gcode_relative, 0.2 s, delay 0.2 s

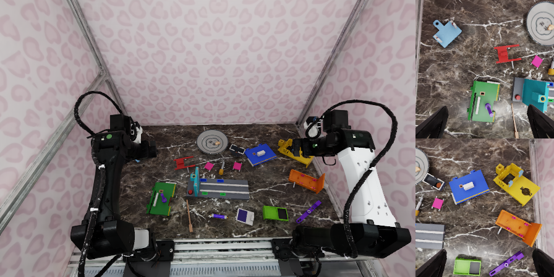R 300 -335 291, 51 0 -86, 0 -100 0, 95. L 303 319 272, 46 -10 -88, 9 -98 16, 95. Camera -140 64 874, 66 -1 -75, -2 -100 0

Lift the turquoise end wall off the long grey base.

T2 G91 G1 X-4.3 Y-27.4 Z-25.4 A-11.0 B12.7 C7.9 S54.1
